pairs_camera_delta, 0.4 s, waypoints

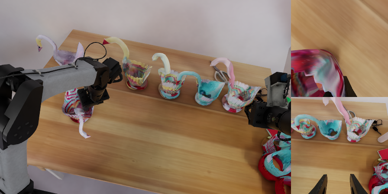R 329 41 566, -1 -12 99, 99 14 2, 39. L -221 21 757, -38 35 86, 83 -28 48, 13. Camera 715, 10 -56 -82

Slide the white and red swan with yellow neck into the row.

R: position x=+0 y=+0 z=+0 rotation rx=+0.1 ry=+0.1 rz=+0.0 grip=+1 | L: position x=+1 y=-5 z=-8 rotation rx=-0.1 ry=+0.4 rz=+1.3 grip=-1
